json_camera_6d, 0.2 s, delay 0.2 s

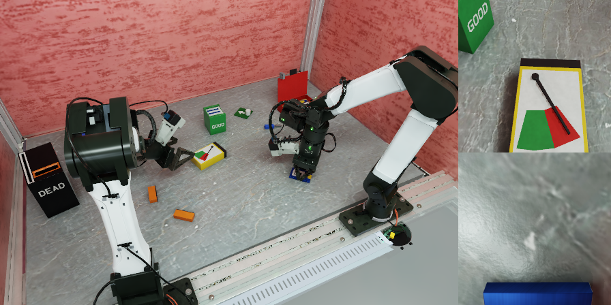R 217 60 957, -7 72 69, 38 -62 68, 42. L -138 -13 935, 65 -4 75, 65 54 -54, 83. Camera 701, -1 -74 -67
{"right": {"position": [0.217, 0.060, 0.957], "rotation": [-0.922, -0.308, 0.232, 0.380, -0.624, 0.683], "gripper": 0.042}, "left": {"position": [-0.138, -0.013, 0.935], "rotation": [0.381, -0.843, -0.379, 0.653, 0.536, -0.536], "gripper": 0.083}}

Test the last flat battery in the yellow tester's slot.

{"right": {"position": [0.217, 0.060, 0.957], "rotation": [-0.923, -0.308, 0.232, 0.380, -0.624, 0.683], "gripper": 0.035}, "left": {"position": [-0.133, -0.008, 0.930], "rotation": [0.354, -0.856, -0.375, 0.632, 0.515, -0.578], "gripper": 0.084}}
